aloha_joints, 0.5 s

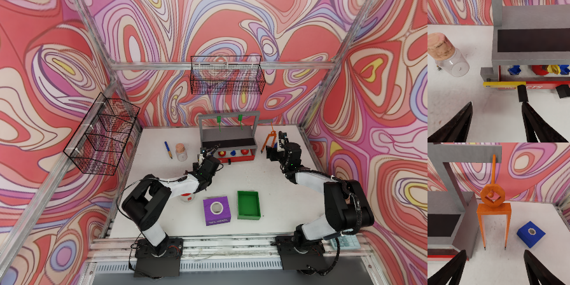R joints 6 87 40 25 1 0, 439 -264 154, 92 7 -39, 8 -100 0, 76. L joints -41 96 48 4 -37 -27, 373 116 103, 82 7 -56, 7 -100 -3, 68. Camera -140 69 891, 64 -1 -77, -2 -100 -1
[-0.718, 1.667, 0.843, 0.072, -0.645, -0.475, 0.70, 0.100, 1.522, 0.700, 0.428, 0.019, 0.007, 0.79]

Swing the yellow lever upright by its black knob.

[-0.787, 1.770, 0.953, -0.010, -0.697, -0.581, 0.60, 0.100, 1.514, 0.705, 0.426, 0.010, 0.000, 0.79]
